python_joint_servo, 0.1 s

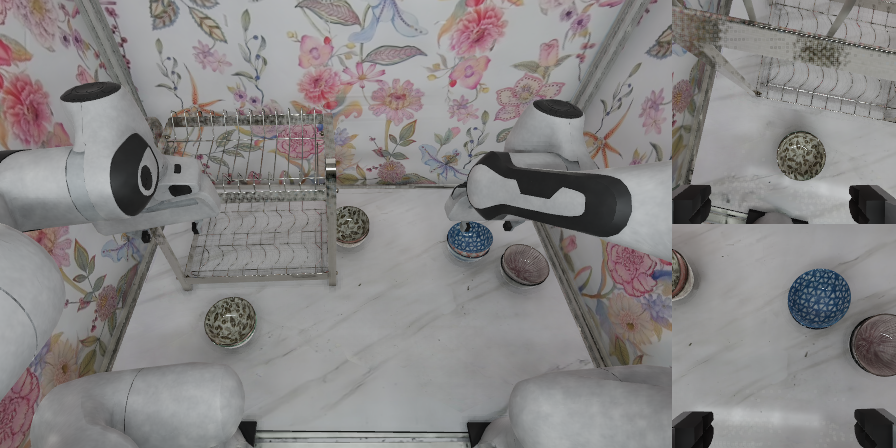R joints 5 -28 2 -156 5 130 45, 367 -256 277, 2 5 -100, 6 -100 -5, 78. L joints 7 -46 3 -158 1 112 41, 300 355 339, 0 -2 -100, 22 -97 2, 78. Camera -129 54 880, 64 0 -77, 0 -100 0
right.servo_j([0.084, -0.494, 0.038, -2.729, 0.087, 2.266, 0.787])
right.gripper.move(0.078)
left.servo_j([0.126, -0.802, 0.045, -2.762, 0.015, 1.956, 0.711])
left.gripper.move(0.078)

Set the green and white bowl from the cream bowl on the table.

right.servo_j([0.126, -0.335, 0.053, -2.654, 0.138, 2.336, 0.783])
left.servo_j([0.203, -0.908, 0.066, -2.799, 0.052, 1.892, 0.682])
